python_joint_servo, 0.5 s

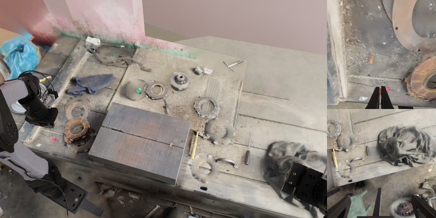R joints -14 76 99 -85 -6 -11, 273 -355 322, 48 1 -88, -1 -100 -2, 92. L joints 44 93 54 -52 1 23, 182 488 42, -2 -3 -100, 35 -94 2, 4. Camera 8 -110 861, 47 24 -85, 45 -89 0
right.servo_j([-0.246, 1.331, 1.730, -1.477, -0.111, -0.199])
right.gripper.move(0.092)
left.servo_j([0.762, 1.624, 0.945, -0.913, 0.021, 0.406])
left.gripper.move(0.004)

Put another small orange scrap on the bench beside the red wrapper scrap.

left.servo_j([0.777, 1.659, 0.911, -0.817, 0.017, 0.430])
left.gripper.move(0.000)
